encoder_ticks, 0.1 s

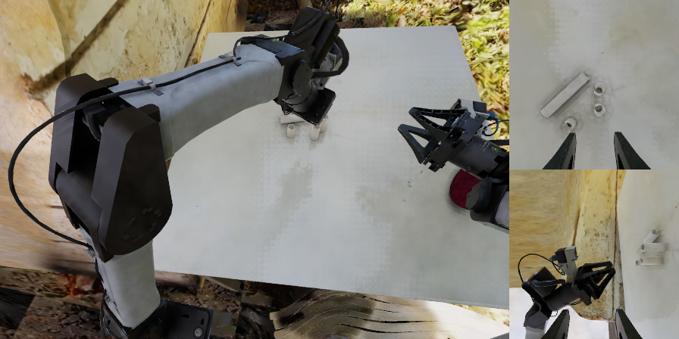R joints -19 108 42 64 -74 89, 410 -199 165, 57 82 -1, -2 0 -100, 44. L joints -29 117 98 -37 0 0, 461 -21 126, 48 -27 -83, -48 -88 0, 37. Camera 58 3 553, 47 16 -87, 18 -98 -8
1834,3278,2531,2775,1206,3064,44,1724,3379,3160,1625,2048,2051,37

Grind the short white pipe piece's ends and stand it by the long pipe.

done
